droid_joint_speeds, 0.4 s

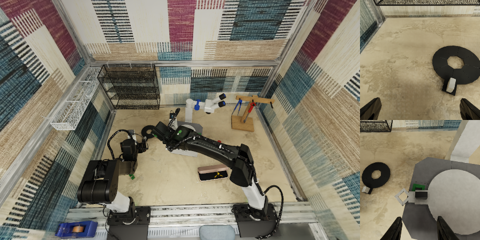R joints 60 122 117 -56 39 51, 347 86 208, 72 1 -70, -1 -100 -3, 43. L joints 0 89 23 39 -9 1, 383 330 82, 87 16 -46, 13 -99 -9, 93. Camera -112 56 884, 63 -1 -77, -3 -100 -1

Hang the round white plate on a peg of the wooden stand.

[0.01, -0.01, -0.02, 0.01, 0.02, -0.01, 0.56, 0.00, 0.00, 0.00, 0.00, 0.00, 0.00, 0.00]
